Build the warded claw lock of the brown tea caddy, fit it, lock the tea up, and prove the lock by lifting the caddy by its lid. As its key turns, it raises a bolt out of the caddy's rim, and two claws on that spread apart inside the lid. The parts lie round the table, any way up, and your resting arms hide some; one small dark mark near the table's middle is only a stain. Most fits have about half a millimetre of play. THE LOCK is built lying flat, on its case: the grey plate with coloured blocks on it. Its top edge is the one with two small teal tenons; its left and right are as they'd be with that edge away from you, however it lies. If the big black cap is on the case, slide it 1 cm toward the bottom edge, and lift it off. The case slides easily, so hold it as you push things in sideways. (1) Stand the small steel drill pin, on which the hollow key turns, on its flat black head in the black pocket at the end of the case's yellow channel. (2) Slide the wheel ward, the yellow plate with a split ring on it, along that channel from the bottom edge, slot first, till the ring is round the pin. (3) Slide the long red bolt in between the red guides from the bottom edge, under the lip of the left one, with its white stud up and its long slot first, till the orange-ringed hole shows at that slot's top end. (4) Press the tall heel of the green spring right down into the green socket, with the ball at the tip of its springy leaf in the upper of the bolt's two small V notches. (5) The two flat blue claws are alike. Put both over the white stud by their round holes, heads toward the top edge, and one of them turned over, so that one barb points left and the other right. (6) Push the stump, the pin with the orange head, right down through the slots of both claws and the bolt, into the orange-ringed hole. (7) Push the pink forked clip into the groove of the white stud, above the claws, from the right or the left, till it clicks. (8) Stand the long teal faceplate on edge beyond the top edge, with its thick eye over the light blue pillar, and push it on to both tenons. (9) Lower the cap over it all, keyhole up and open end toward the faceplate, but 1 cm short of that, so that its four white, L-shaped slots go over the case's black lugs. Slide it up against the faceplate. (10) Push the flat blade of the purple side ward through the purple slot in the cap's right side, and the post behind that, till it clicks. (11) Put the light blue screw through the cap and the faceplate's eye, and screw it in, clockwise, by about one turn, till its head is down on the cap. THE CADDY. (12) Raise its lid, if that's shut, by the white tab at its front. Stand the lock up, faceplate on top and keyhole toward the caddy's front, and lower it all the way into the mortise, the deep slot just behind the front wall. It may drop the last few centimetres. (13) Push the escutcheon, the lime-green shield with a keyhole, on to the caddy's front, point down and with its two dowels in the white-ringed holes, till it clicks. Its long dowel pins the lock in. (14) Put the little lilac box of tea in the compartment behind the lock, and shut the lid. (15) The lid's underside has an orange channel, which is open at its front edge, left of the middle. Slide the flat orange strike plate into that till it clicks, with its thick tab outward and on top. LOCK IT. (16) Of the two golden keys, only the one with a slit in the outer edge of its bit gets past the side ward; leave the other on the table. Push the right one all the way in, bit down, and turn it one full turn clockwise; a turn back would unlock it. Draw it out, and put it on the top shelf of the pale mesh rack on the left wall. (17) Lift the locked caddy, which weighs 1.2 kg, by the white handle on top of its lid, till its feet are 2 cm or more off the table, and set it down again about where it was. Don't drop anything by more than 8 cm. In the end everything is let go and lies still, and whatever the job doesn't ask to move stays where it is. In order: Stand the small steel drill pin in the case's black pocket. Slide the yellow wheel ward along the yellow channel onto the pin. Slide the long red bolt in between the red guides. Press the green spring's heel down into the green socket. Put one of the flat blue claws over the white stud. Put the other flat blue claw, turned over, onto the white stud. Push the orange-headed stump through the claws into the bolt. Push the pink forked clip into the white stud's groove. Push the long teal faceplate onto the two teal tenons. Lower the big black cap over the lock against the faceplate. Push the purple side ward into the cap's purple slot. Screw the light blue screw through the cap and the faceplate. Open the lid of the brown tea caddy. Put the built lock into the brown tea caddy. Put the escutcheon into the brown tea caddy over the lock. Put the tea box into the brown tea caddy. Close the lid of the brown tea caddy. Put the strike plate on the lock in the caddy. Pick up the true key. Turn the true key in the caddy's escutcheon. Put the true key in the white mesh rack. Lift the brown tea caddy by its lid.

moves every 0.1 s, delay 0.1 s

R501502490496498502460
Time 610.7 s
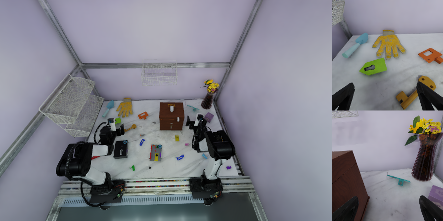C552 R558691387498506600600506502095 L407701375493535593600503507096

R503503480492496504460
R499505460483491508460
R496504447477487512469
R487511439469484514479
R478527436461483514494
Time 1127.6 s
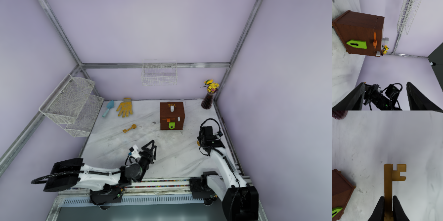C552 R562697340510581558554544428011 L485670323541500591486401506064

R425471490526487522500
R426469496526488524500
R426465505526488527500
R425461511525487530500
R423455518525486533500
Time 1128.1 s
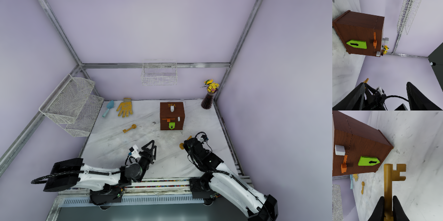C552 R530688334469561574552575460011 L485670323541500591486401506064

R419450522524483535500
R419449524522481536500
R421445524521478538500
R437447518519481533500
R453447511517484529500
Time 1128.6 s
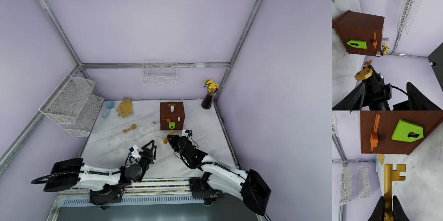C552 R502683342439537570532592479011 L485670323541500591486401506064

R473451505515489522500
R486459502512494516500
R493466501510496512500
R495472501508498509500
R497476501507498507500
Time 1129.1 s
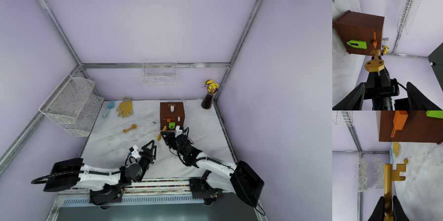C552 R496677343430524568520597487011 L485670323541500591486401506064

R498479501507499506500
R498481501506499506500
R499484500505499504500
R500489500503500503500
R500494500
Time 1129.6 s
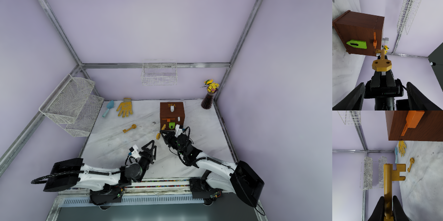C552 R495673344428517567515598491011 L485670323541500591486401506064

R500496500
R501498500
hold
hold
hold
